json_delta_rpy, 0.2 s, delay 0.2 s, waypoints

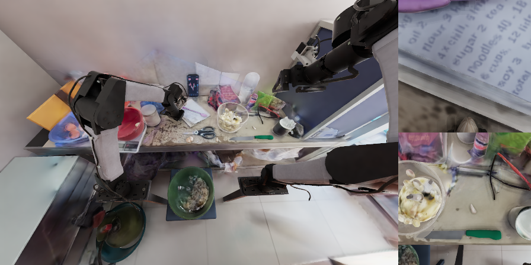R 279 -354 313, 51 0 -86, -1 -100 -1, 92. L 407 99 15, 28 -16 -95, -50 -87 0, 19. Camera -85 -1 555, 58 -4 -82, -4 -100 2

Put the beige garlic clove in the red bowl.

{"right": {"position": {"x": -0.1, "y": 0.1, "z": 0.1}}, "left": {"position": {"x": -24.3, "y": 51.3, "z": 93.9}, "rotation": {"roll": -0.3, "pitch": 0.2, "yaw": -4.6}, "grip": 0.14}}
